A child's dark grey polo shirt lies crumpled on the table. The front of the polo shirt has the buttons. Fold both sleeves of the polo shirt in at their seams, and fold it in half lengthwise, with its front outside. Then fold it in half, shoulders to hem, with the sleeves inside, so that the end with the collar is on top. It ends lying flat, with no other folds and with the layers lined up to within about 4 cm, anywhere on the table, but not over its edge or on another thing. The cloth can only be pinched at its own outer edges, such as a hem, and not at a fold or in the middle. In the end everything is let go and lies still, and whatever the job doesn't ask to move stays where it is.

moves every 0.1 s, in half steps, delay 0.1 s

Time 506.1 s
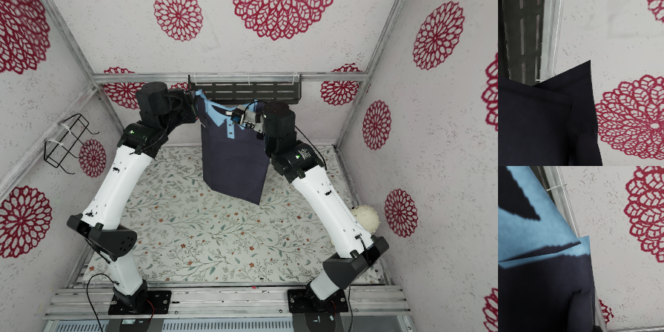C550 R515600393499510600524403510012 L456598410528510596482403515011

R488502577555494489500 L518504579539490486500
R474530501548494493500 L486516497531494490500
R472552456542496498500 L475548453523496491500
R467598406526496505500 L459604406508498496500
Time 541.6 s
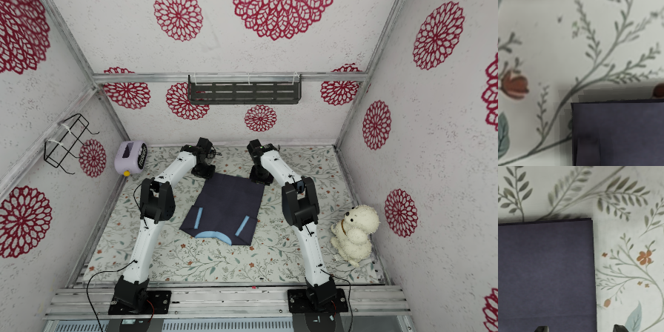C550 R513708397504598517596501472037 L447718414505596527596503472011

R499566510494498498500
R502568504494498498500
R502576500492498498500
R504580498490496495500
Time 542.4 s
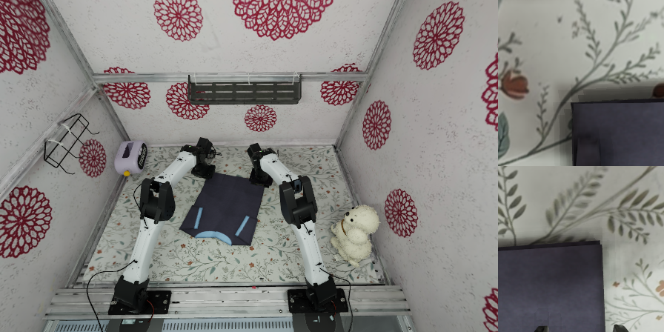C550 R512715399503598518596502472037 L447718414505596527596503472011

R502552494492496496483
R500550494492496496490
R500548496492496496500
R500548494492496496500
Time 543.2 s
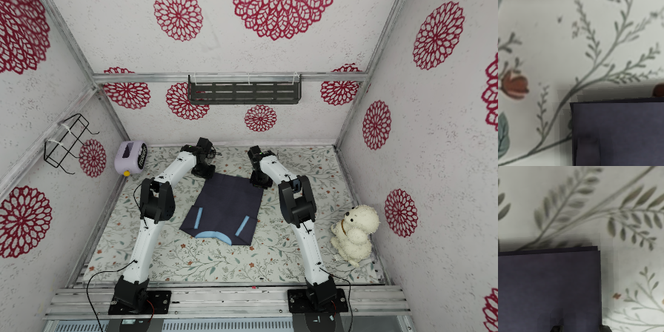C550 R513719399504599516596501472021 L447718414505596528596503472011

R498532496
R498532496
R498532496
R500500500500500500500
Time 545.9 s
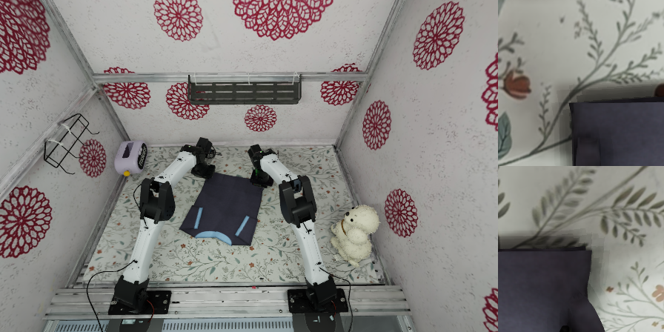C550 R514717399505599516596500472012 L447718415505596528596503472011

R496500502502500502489
hold
hold
hold
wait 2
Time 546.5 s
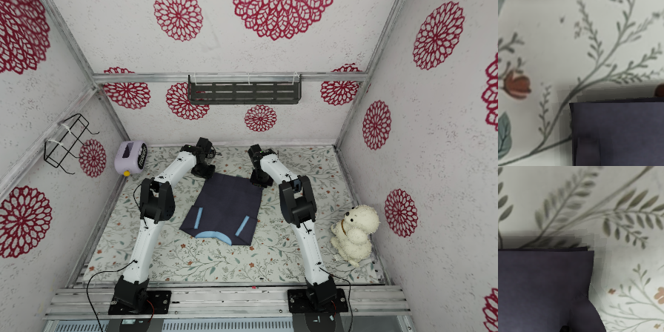C550 R513717399504599516596500472012 L447718415505596528596503472011

hold
R498496500
R498496500
R500494502
R502490498502500498490 L498494502
R502484496 L496486502
R507472490508498496490 L490472503
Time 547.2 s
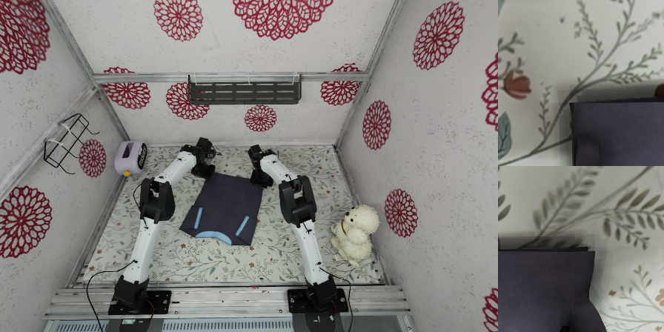C550 R513718399504599516596500472012 L447718415505596528596503472011

R511456485514500493490 L488458503504500498490
R517438481531500490490 L482446499514502497490
R517426483543500484490 L474442495522500495490
R513422483555500481490 L470430496539500490490
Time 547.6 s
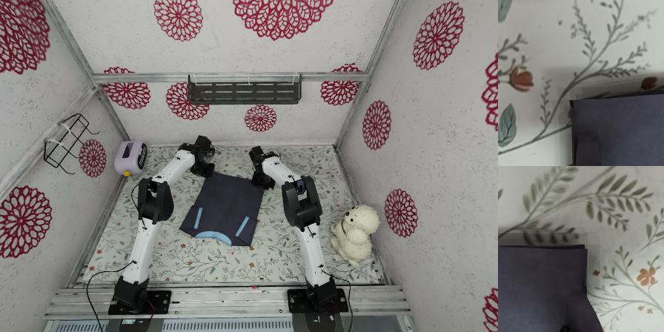C550 R515714395506597522596501473012 L446713413507596528596502471011

R510418493565502479490 L475418515559500485490
R510424499565504479490 L481422523567500484490
R512426505565506479490 L488424533569500484490
R509434511559508483490 L494432542563498485490
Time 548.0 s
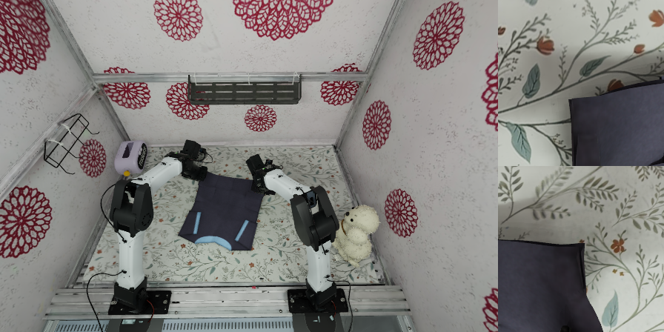C550 R516705389511588546597500477012 L442704406512588545596501471011

R512440509551510485490 L494438540557498487490
R509450511541510488490 L494448538547498491490
R512456509533510490490 L492456534538498494490
R511468511525508491490 L494464536528498496490
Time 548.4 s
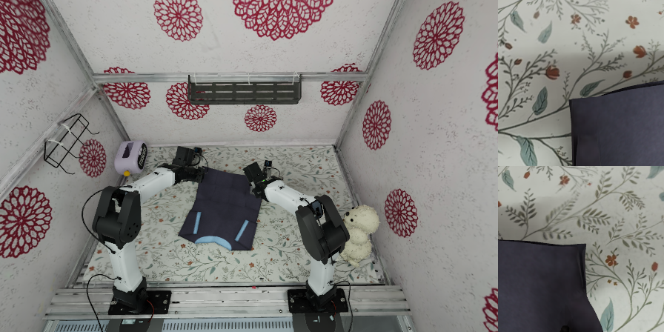C550 R515699387515576563597500476012 L442699406518576562596501471011

R512474509516508493490 L492472532520498499490
R512480509512506493490 L490478528514496499490
R510482507510506495490 L491482522512496501490
R510484505508506494490 L489484519510496501490
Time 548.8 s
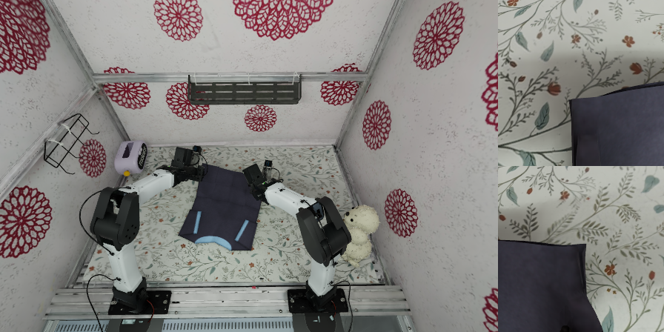C550 R516697388517573567597501475012 L442696408519572567596502471011

R510484503506506494490 L491488518510496501490
R510486503506504494490 L491492512506498500490
R506488502504504496490 L496496506
R504494502
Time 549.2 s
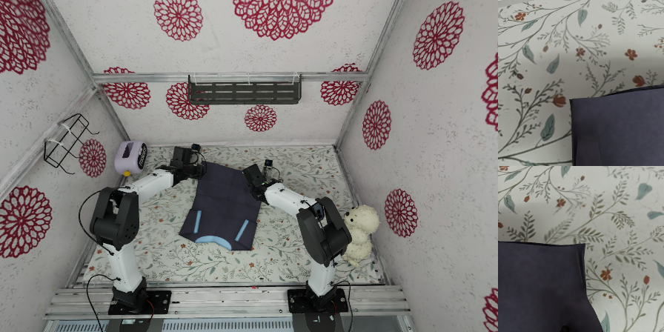C550 R516696389519570568596499474012 L441695410519569570596502472011

hold
hold
hold
hold
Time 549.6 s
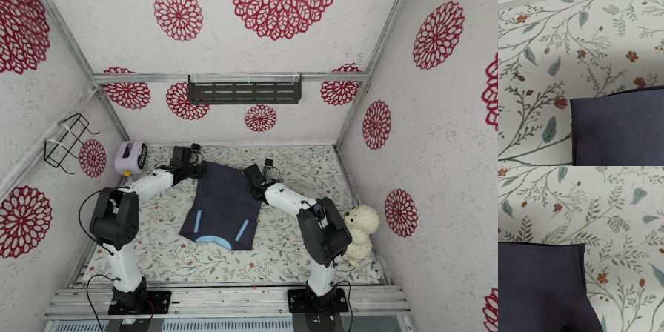C550 R517695389520569569596499473012 L441694410519569570596502472011

R502500498 L496502500
R504500498 L492502502
R508502496 L490502501
R510500497 L488502501
R510502497 L492502502
R508502496 L496502500
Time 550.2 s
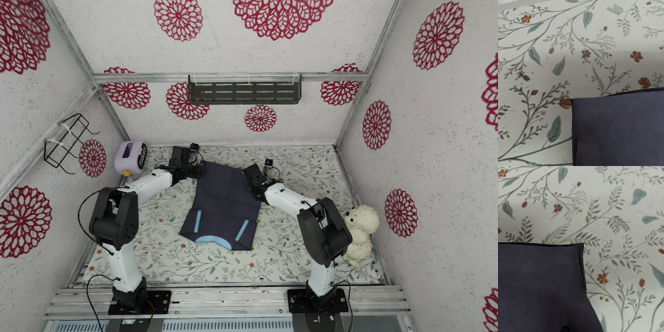C550 R517695389520569569596499473012 L440694411519569570596502472011

R506506496
R504506496
R504506496
R504506496
R504504496
hold
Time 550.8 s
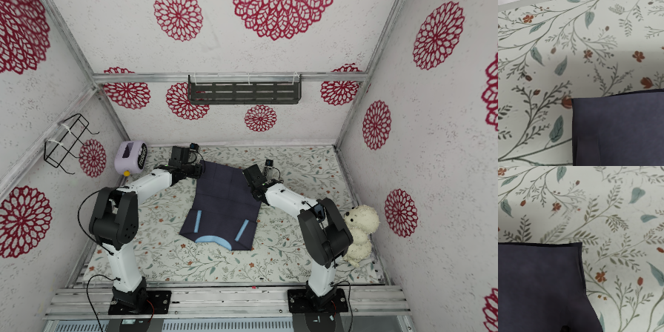C550 R517695388521570569596498473012 L440694411518569570596503472011

hold
hold
hold
hold
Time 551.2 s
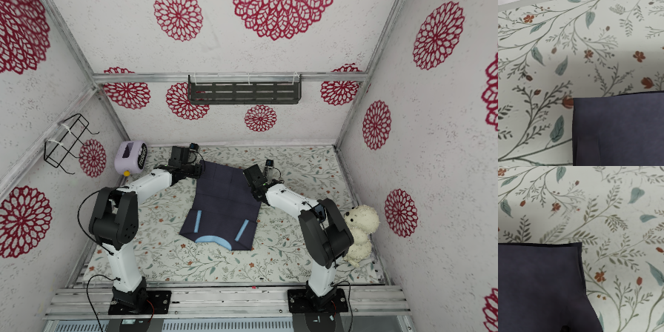C550 R518695388520569569596499473012 L439694411518569570596503472011

hold
hold
hold
hold
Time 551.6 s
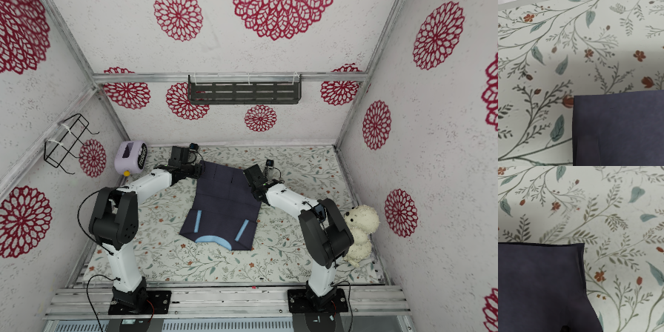C550 R518695388520570569596499473012 L439694411518569570596503472011

hold
hold
hold
hold
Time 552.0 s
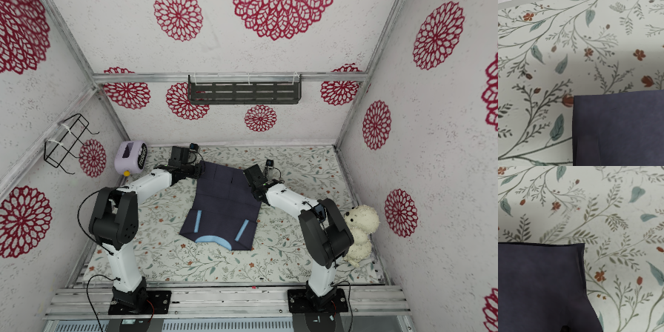C550 R518695388520570569596499473012 L439695411518569570596503472011

hold
R500506504494500502490 L504506502494500502490
R498514508488500503490 L508512504490500503490
R497530518474500507490 L515528511475500509490
R492546530461500510490 L523550517461500512490
R490570530445498513490 L527580513445500517490
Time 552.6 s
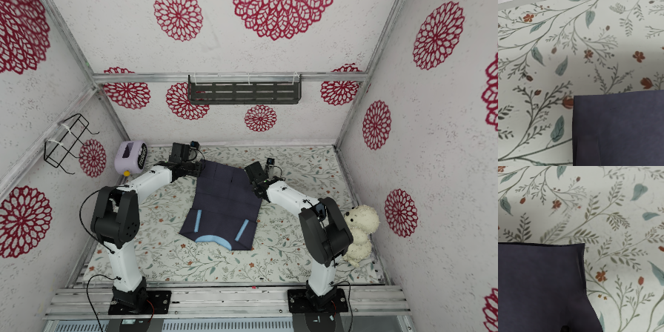C550 R518695390518573565596500473012 L440693413518572567596502472011

R489590519433498514490 L522602497431498520490
R486596507429498516490 L521612481429498520490
R482596499429498516490 L516612467431498520490
R483590487435498515490 L510606454443498519490
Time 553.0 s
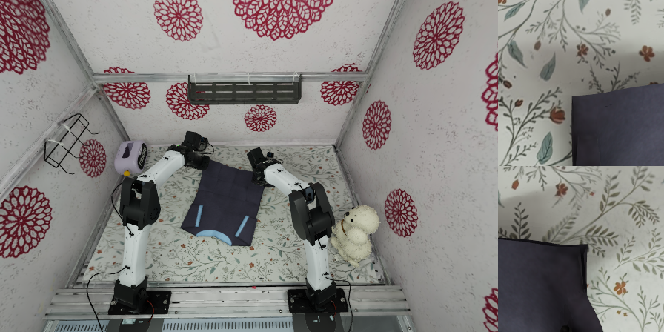C550 R517704399512588545596501473012 L445702421514586549596502471011

R483582481441498513490 L511596453453496515490
R485566475451498509490 L509578452465496512490
R487554473462498506490 L510560464477498509490
R492540472472498502490 L508546472484498507490
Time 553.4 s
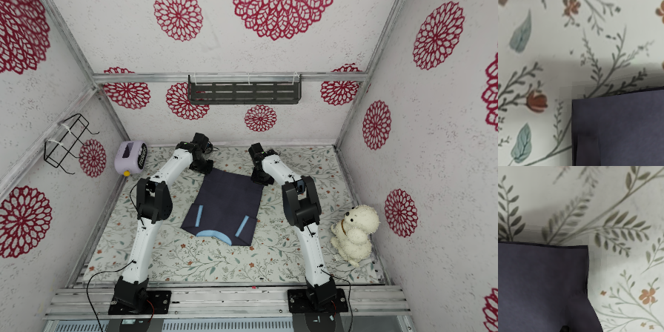C550 R515713401506597525596502472012 L446712418509594533596501470011

R493532474478498501490 L505538480488498507490
R495526480484498499527 L503538480490498507490
R495524486488498499527 L505536482490498507490
R495502482488498499520 L505536484490498505490
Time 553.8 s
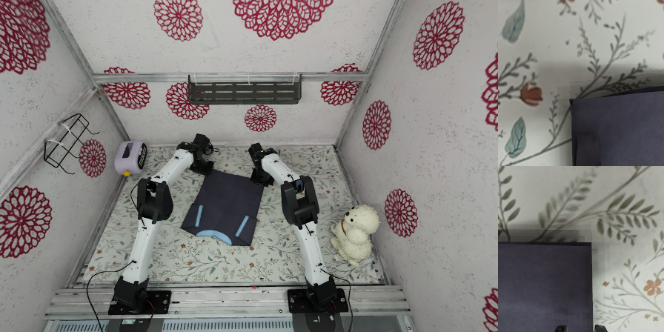C550 R514714399504598520596501472027 L446712417509594532596501470011

R493480476488498499500 L505536484490498505490
R483470443490498499500 L505532486492498506490
R475466411492498500500 L503522488494498504490
R469472376494500500500 L500508494
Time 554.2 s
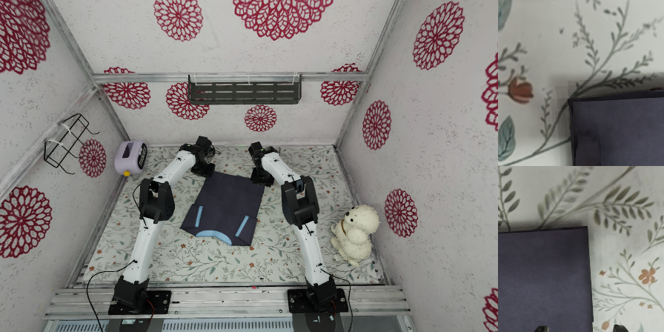C550 R514712396505599516596500472037 L447716415506596529596502471011

R453466371 L498502496
R460472418506502504500
R476482467506504504500
R488494499506506502500
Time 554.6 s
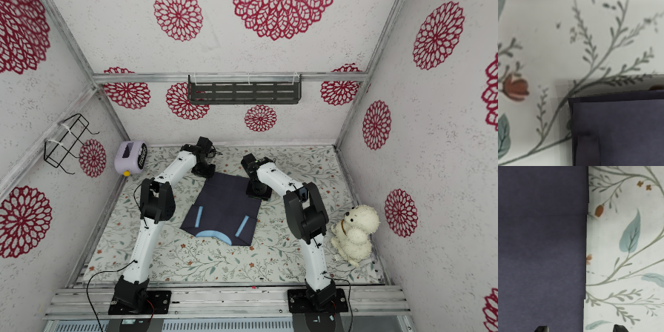C550 R509708377505599513597498476037 L447717415506596528596503471011

R500500502502506500500
hold
R504500496
R504500496 L502494502
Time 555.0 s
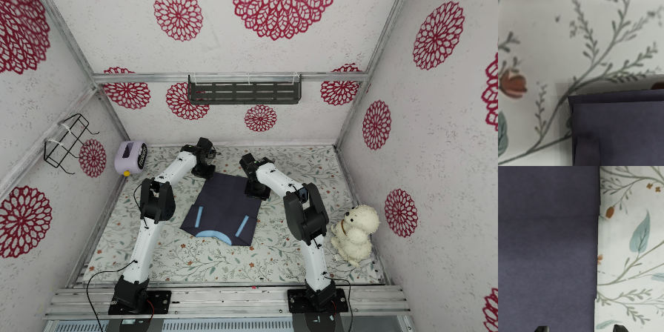C550 R507708377504599515597500474037 L447718414505596527596503471011

R504500496 L502494504
R502500498 L502494502
L502494502
L502494502
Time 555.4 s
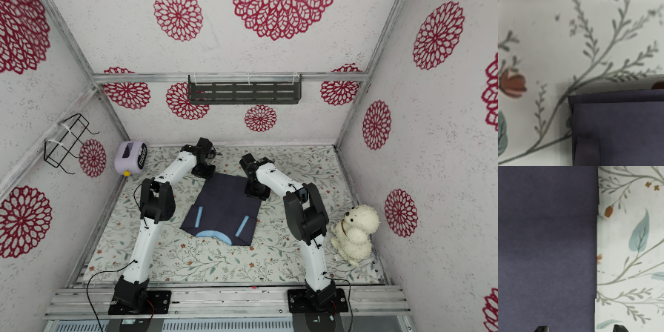C550 R507708377504599515596500473037 L447718414505596527596503471011

L502494504
L502494504
L502494502
L502494504
L502494502
L502494502
L502494502
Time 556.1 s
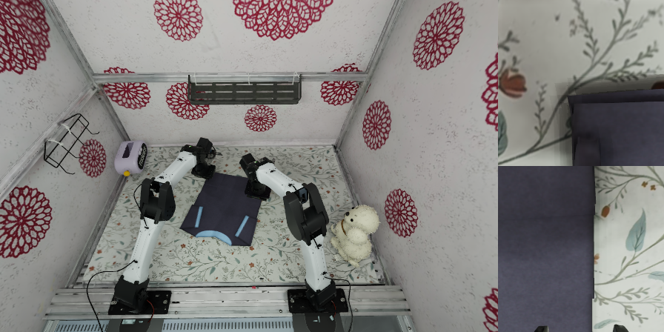C550 R508708377505599515596499473037 L447718414505596527596503471011

L500494502
L500494504
L502494502
L502494502
L500496502
L500496504
L500496502
R499518510 L502496502
R501536518 L500496502
R501548524 L500496502
R503556524 L500496502
R505558518
R505554512
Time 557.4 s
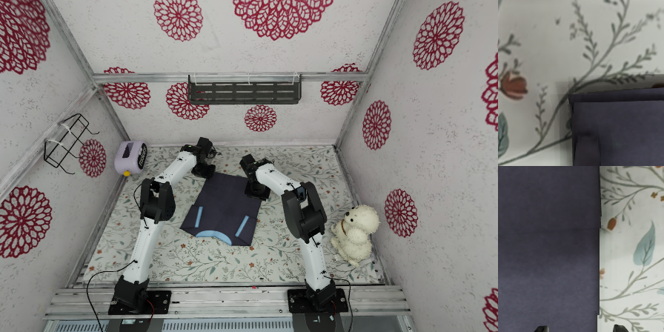C550 R508711379505599515596500473037 L447717415506596528596503471011

R504550508
R504548506
R504548506
R506548504
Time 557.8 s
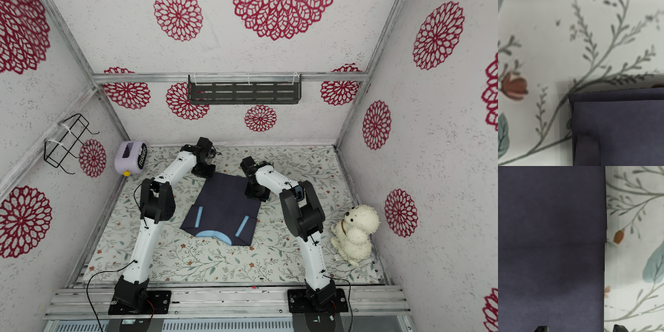C550 R508715381504599516596500473037 L447717415506596528596503471011

R506548504
R506542502
R506538502
R506532500496500500484
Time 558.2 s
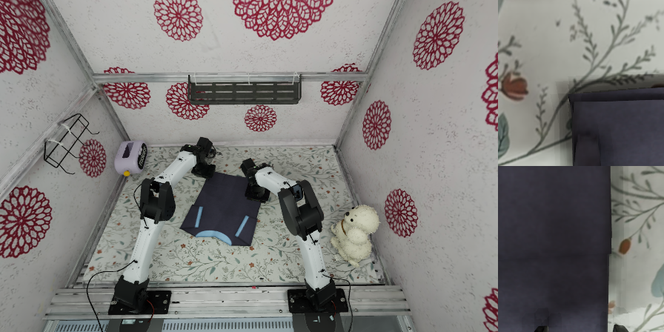C550 R508719381504599516596500473037 L447717415506596528596503471011

R506532498496500500484
R506530498496500498491
R502530498
R502528498
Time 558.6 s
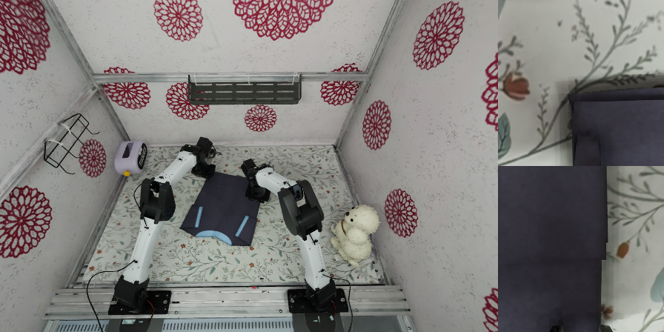C550 R508719381504599516596500472022 L447717415505596528596503472011

R502526498
R502530498496498500478
R502532498496498500478
R498530500496498502489
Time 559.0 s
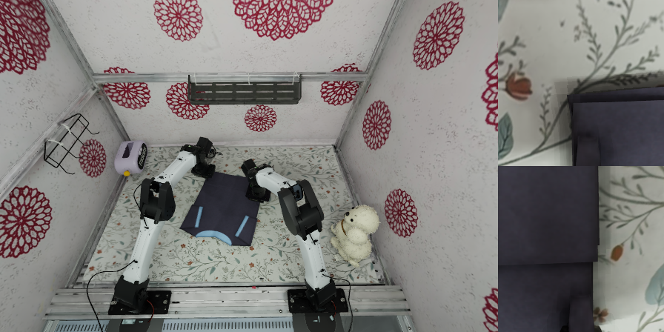C550 R509720381506599516596499472012 L447717415505596528596504472011

R496530496496498502489
R496530496496498502489
R496530496
R496528496
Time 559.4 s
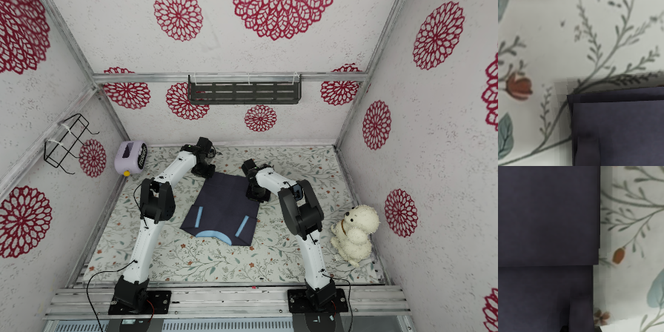C550 R509720382505598517596500472012 L447717415505596528596504472011

R496526494494498500490
R498526492494498500490
R500500500500500500490
hold
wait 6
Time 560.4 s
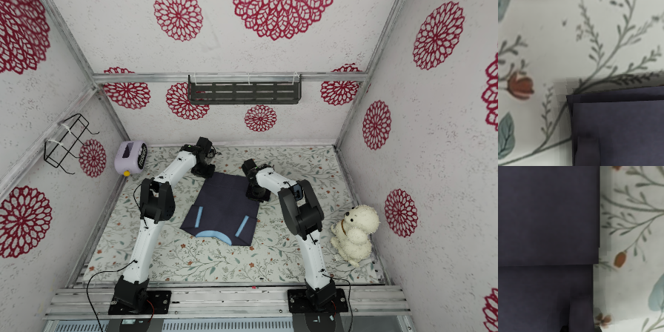C550 R509720382505598517596500472012 L446717415505596528596504472011

hold
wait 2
R502498498506500498490 L496492500
R504494496514500495490 L494484500
R510488495533500490490 L486466499508500498490
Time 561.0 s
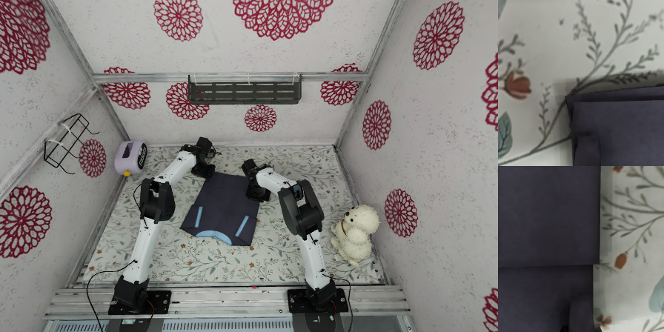C550 R509720383505598519596501472012 L447717415505596528596503472011

R514480493547500485490 L480448499514500497490
R514470495561500479490 L476434497528500494490
R514462505569502480490 L476422505541500490490
R515454515575504480490 L473420511549500487490
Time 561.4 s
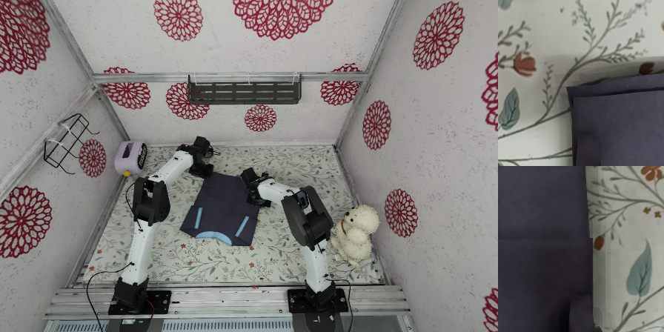C550 R511719379511592539597499475012 L446711410507595531596502471011

R515446519577506482490 L473418521555500487490
R513442521571506484490 L477426525553498487490
R509436521565506487490 L481432523551498489490
R505434520555504491490 L485442525545498490490
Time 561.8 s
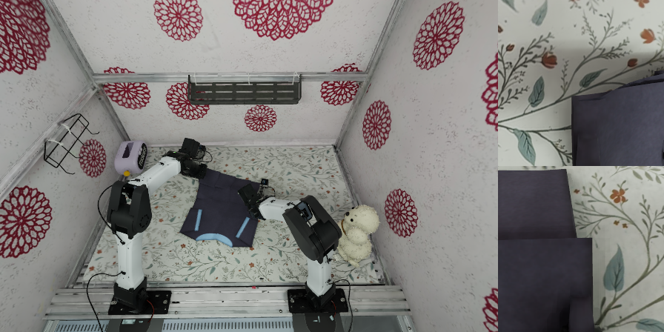C550 R514717378519574564597496475012 L442700407513586549596502471011

R503430518546504494490 L485448521538498492490
R501430518538504498490 L487458523532498494490
R497432518534504500490 L485466521526498495490
R499440516528504502490 L487476519520498497490
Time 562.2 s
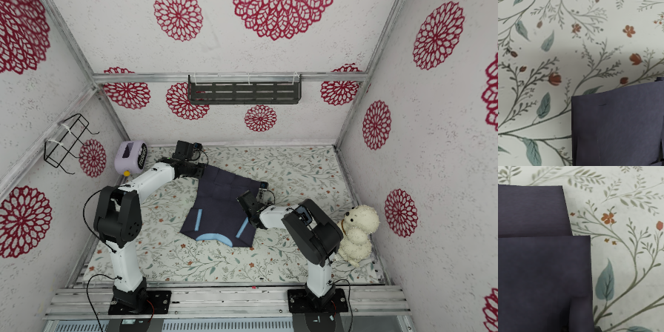C550 R514714378522563575597495475012 L442694407517578560596501471011

R499450514522504503490 L485484519516498499490
R499454512518504503490 L485488517512496501490
R499456510516504503490 L485490515512496501490
R499458510514504503490 L485490513510496501490
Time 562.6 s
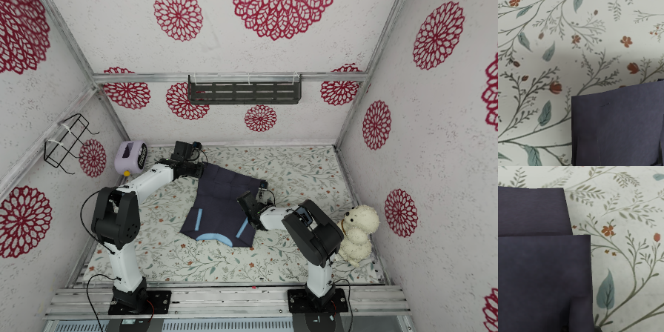C550 R514712379523559577597496475012 L442693408518576563596501471011

R500464508512504505490 L485490513510496501490
R500478506508502502490 L485490513508496500490
R498490504 L489492509506498500490
L496496506
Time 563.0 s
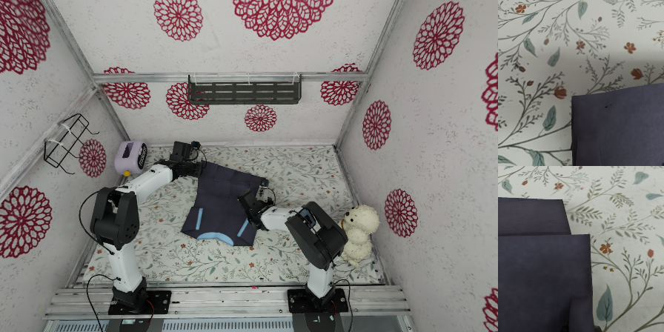C550 R514707380523555580596498474012 L441692409518574565596502472011

hold
hold
hold
hold
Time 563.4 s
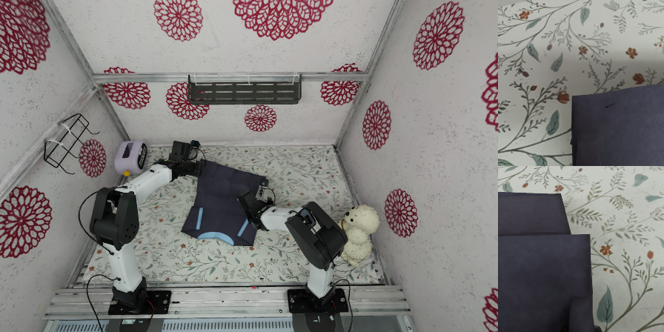C550 R514707380523554581596498473012 L441691410518573566596502472011

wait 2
R500494500494500502490 L498502498506500500490
R500490502488500503490 L498502498514500497490
R500476502478500507490 L500500500528500494490
R498466500471500512490 L502490508541498490490
R502458496471500512490 L503482516545498488490
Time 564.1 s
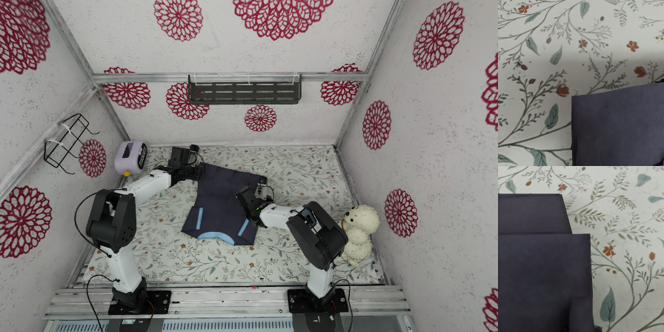C550 R513704381522558578597497474012 L440695407519569569596502472011

R507462488472500508490 L507472522545500488490
R507472476476500505490 L507468524539500488490
R506474472480500503490 L507470520533500490490
R504478466484502503490 L505476514524500493490
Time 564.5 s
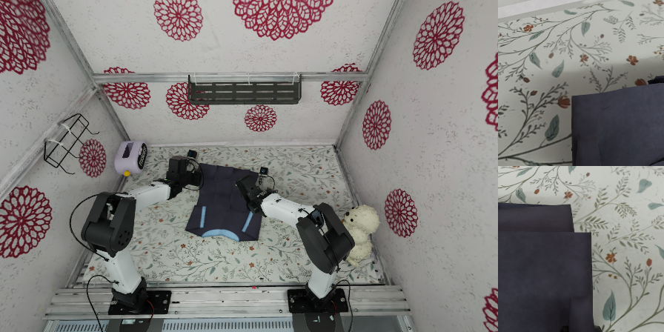C550 R512696382520565574597499474012 L440696407521558578596503472011

R500480464488502505490 L504484508518500495490
R496488456488502505490 L502492500512500495490
R491496449488500505490 L500498494508500496490
R487506445486500507490 L499504488504500498490
